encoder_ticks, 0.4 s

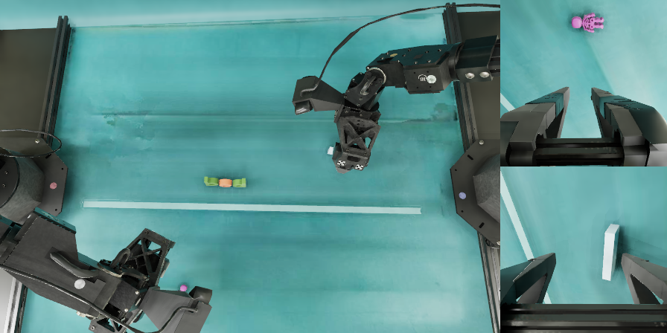R joints -25 9 35 26 52 -29, 67 -161 35, -34 9 -93, 91 -22 -35, 55. L joints -29 4 29 0 58 -3, -161 182 79, 0 1 -100, -90 44 0, 17. Camera -137 11 692, 27 1 -96, 0 -100 -1
1763,2148,2448,2342,2645,1714,55,1719,2089,2380,2046,2706,2009,17

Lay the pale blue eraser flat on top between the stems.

1780,2139,2453,2337,2642,1734,36,1719,2089,2380,2046,2706,2009,18
